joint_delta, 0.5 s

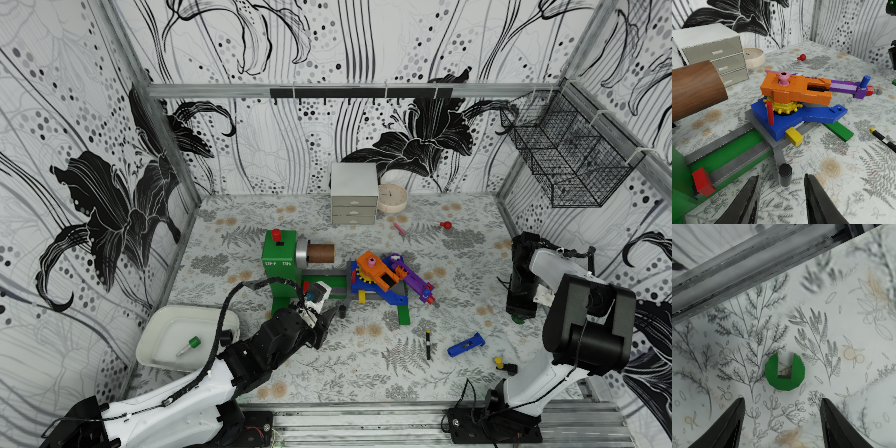R joints -18 99 62 -53 19 97, 264 -450 55, -8 -31 -95, -91 42 -6, 57. L joints -53 51 21 7 -11 -6, 221 76 168, 72 -60 -36, -64 -77 0, 31. Camera -125 60 884, 64 -1 -77, -1 -100 0

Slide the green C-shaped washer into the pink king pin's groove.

R479530484541488483499 L500500500500500500499
